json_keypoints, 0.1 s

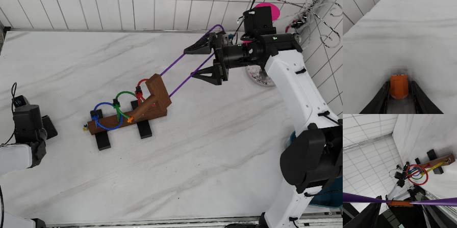R 423 -93 264, 10 91 -40, -38 -34 -86, 73. L 355 376 14, 63 31 -72, 45 -90 0, 40. Camera 0 11 849, 42 -7 -90, -3 -100 6
{"right": {"points": [410.8, -202.6, 312.2, 440.4, -77.6, 304.0, 405.0, -109.0, 224.2]}, "left": {"points": [280.1, 339.4, 99.5, 368.8, 349.3, 13.8, 341.9, 403.5, 13.5]}}

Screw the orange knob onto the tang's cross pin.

{"right": {"points": [410.8, -202.6, 312.2, 438.1, -79.6, 299.0, 407.3, -106.9, 229.3]}, "left": {"points": [282.7, 339.2, 101.4, 371.1, 349.6, 15.6, 344.5, 403.1, 15.5]}}
